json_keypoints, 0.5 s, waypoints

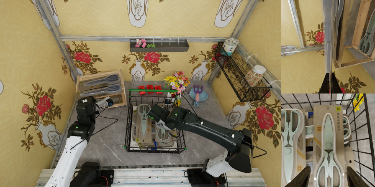R 243 -79 196, 52 -6 -85, -12 -99 0, 62. L 333 325 296, 93 23 -29, -28 -7 -96, 3. Camera -127 57 884, 64 0 -77, -1 -100 0
{"right": {"points": [180.5, -71.9, 298.0, 247.7, -38.9, 195.7, 238.1, -120.0, 195.8]}, "left": {"points": [221.3, 297.6, 330.3, 329.6, 324.5, 284.7, 336.0, 326.1, 306.6]}}

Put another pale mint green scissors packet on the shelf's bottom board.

{"right": {"points": [199.3, -67.7, 280.6, 267.6, -28.5, 181.1, 261.1, -110.8, 178.5]}, "left": {"points": [248.9, 301.6, 336.0, 358.0, 326.5, 291.7, 363.7, 327.7, 310.9]}}
